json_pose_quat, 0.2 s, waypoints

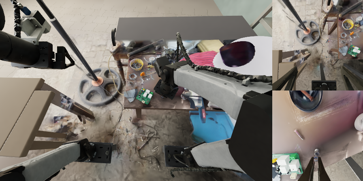R 294 -134 43, 13 -7 -99, -53 -85 0, 10. L 282 273 308, 49 0 -87, -1 -100 -1, 93. Camera 54 -11 559, 45 5 -89, 4 -100 -4
{"right": {"position": [0.294, -0.134, 0.043], "rotation": [0.018, 0.958, -0.276, 0.071], "gripper": 0.010}, "left": {"position": [0.282, 0.273, 0.308], "rotation": [0.003, -0.968, 0.004, -0.252], "gripper": 0.093}}

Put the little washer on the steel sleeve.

{"right": {"position": [0.294, -0.134, 0.039], "rotation": [0.019, 0.961, -0.268, 0.068], "gripper": 0.007}}
